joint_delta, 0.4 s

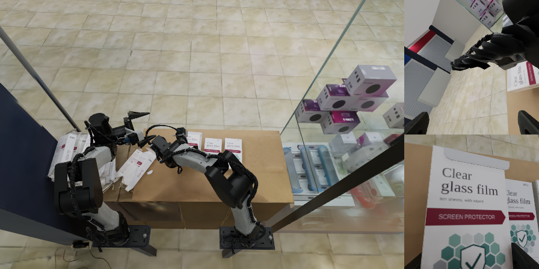R joints 50 112 78 -46 39 45, 331 -8 72, 58 -30 -76, -7 -95 32, 77. L joints 11 93 45 35 77 65, 376 148 213, 40 -91 -5, -58 -21 -79, 93. Camera -129 -47 943, 54 -1 -84, 1 -100 2

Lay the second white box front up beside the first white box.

R500506434585503504498 L500500500500500500501
